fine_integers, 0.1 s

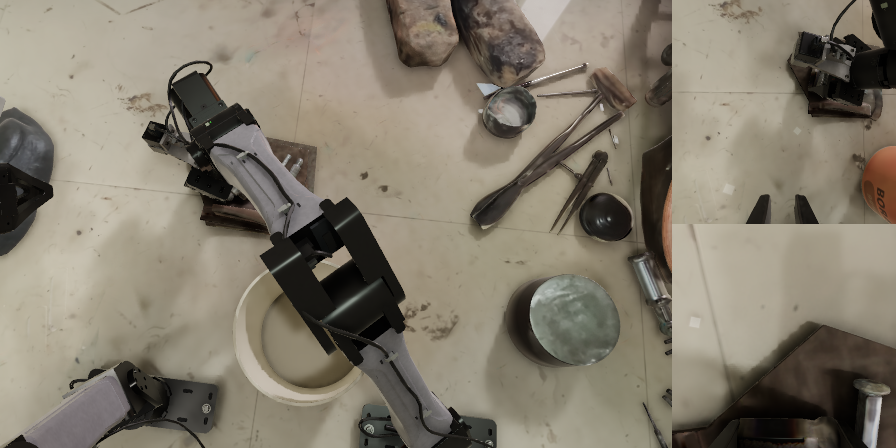R 367 183 25, 8 39 -92, 98 -21 0, 54. L 240 302 261, 43 -18 -89, 0 -98 20, 15. Camera 111 -59 749, 26 3 -97, 12 -99 0
36732,18305,2536,-22209,-17876,-4545,5391,23980,30179,26130,28713,625,6424,1547

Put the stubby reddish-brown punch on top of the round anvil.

36733,18517,3121,-22212,-17878,-4554,4848,24000,30150,26120,28712,623,6424,1429
